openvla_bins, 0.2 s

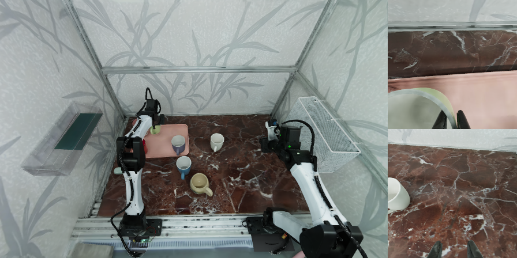R 349 57 794, -8 -18 98, 99 -9 7, 23. L -231 -54 1047, 1 4 100, 100 -1 -1, 10. Camera 889, 0 -64 -77

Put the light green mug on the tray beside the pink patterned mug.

128 128 128 128 128 128 63 129 127 127 127 127 128 0
